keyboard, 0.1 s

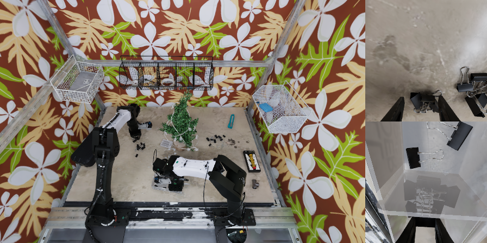R -20 857 260, 9 100 -1, 7 1 100, 24. L -303 866 586, 0 100 1, 32 1 -95, 40. Camera 891, 0 77 64, 100 0 0

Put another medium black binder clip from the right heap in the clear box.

R> x11
